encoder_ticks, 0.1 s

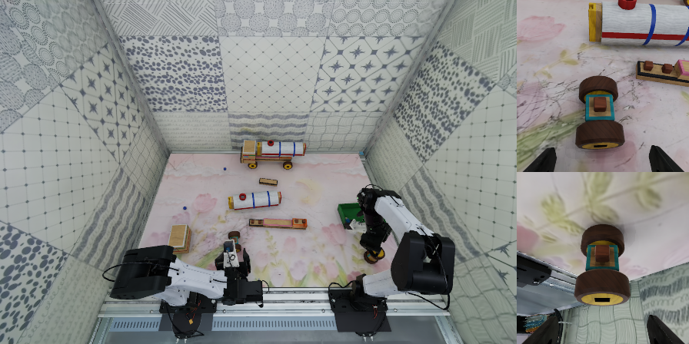R joints -9 84 57 -81 24 -52, 160 -397 106, -35 -37 -86, 73 -68 0, 70. L joints -88 79 26 -39 -63 -96, 153 147 66, 87 3 -49, 8 -99 7, 75. Camera -112 59 894, 63 -1 -78, -1 -100 0
1947,3006,2696,1128,2322,1461,70,1051,2948,2345,1609,1329,961,75

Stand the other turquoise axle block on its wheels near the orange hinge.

1942,3008,2682,1147,2320,1458,70,1051,2948,2344,1609,1329,961,76
